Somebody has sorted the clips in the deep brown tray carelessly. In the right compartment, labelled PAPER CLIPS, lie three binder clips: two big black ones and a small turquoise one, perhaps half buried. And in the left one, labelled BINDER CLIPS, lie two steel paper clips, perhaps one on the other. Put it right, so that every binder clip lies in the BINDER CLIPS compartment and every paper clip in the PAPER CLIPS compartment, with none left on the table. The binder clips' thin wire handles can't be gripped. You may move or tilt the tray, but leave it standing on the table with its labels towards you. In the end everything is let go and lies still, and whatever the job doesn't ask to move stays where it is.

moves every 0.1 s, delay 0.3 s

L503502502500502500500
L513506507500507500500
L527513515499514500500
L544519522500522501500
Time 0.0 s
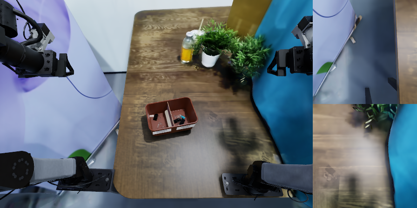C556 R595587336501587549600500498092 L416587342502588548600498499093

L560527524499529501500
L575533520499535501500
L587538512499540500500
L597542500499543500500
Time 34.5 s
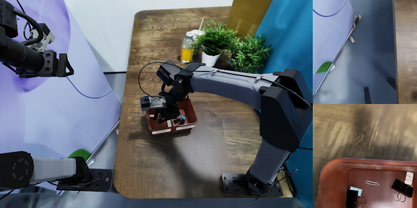C556 R496642327455588485477505597046 L416587341502588547600498499089

R500534508506505483500
R501530509506504488500
R499523511506504494500
R499519511505503497500
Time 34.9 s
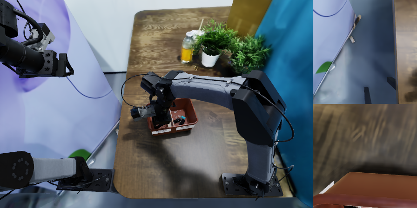C556 R493653325476596488478506597044 L416587341502588547600498499089

R503517505502503497500
R505519503501502496500
R504518503501502497500
R503514503501502497500
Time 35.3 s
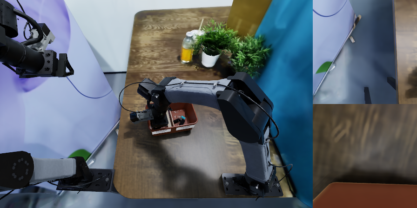C556 R493660328480598493480503598044 L416587341502588547600498499089

R503512503501502497500
R502510503
R502508503502502498500
R503506503
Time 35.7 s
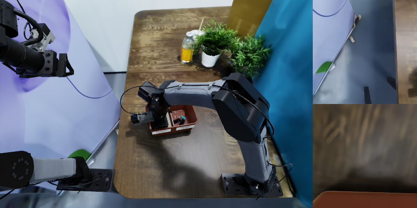C556 R493664328481598494481503598044 L416587342502588547600498499089

R504506502
R504506502
R504506502
R504506502
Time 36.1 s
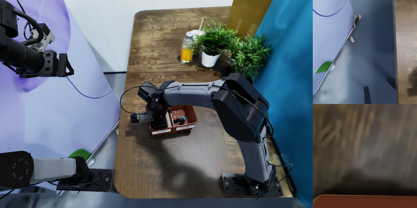C556 R492664329480598495481501598044 L416587342502588547600498499089

R504506502
R504506502
R504506501501501498495
R503506501501501498495
R504506500500501498494
R504506499500500498494
R504506499500500498494
R504506499500500498494
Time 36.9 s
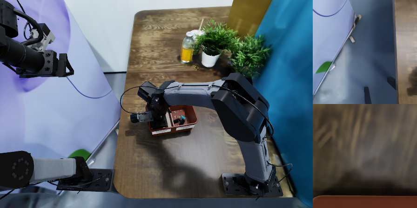C556 R492664329479598496482501598039 L416587342502588547600498499089

R504506499500500498494
R504506499500500498494
R504506499500500498494
R504506499500500498494
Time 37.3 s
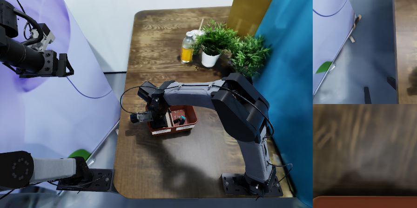C556 R492664329479598496482500598031 L416587342502588547600498499089

R505506499500500498494
R505506499500500497494
R505506499500500497494
R505505500500500497494
